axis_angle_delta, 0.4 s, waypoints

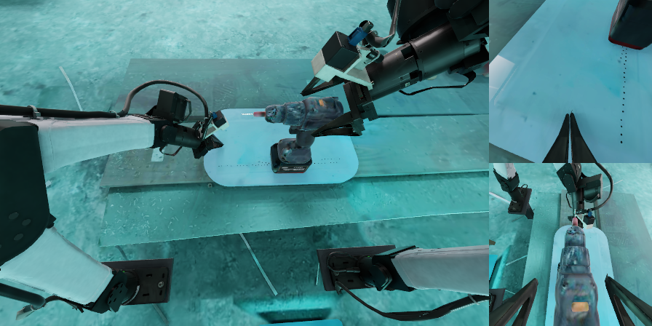R 311 -130 433, 7 70 -71, 99 1 10, 91. L 385 81 198, 19 -70 -69, -95 -30 4, 0. Camera 87 23 685, 42 -4 -91, -5 -100 2

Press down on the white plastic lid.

right position: 0.5 -5.2 2.6; rotation: -0.39 -0.90 -0.21 8.1; gripper: 9.2
left position: -0.6 3.4 6.2; rotation: -0.84 -0.47 0.27 8.0
